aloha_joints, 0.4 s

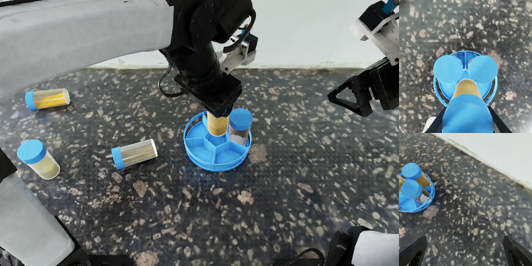R joints -27 72 64 -60 -36 -55, 285 -264 197, 54 39 -75, 58 -82 -1, 94. L joints -42 95 81 -56 1 3, 280 -25 148, 24 -24 -94, -71 -71 0, 47. Camera -78 -1 547, 59 2 -81, 2 -100 -1
[-0.729, 1.664, 1.417, -0.983, 0.022, 0.051, 0.49, -0.479, 1.252, 1.119, -1.054, -0.627, -0.965, 1.00]

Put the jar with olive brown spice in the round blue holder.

[-0.729, 1.680, 1.414, -0.978, 0.022, 0.067, 0.01, -0.479, 1.252, 1.119, -1.054, -0.627, -0.965, 1.00]
